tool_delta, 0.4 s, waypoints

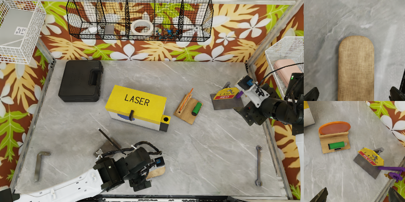R 320 538 276, -24 77 60, 70 -30 65, 78. L -14 762 84, 45 88 14, 27 1 -96, 89. Camera 834, 1 89 46, 100 -1 0

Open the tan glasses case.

R496441505526512487499 L497503503499499500499
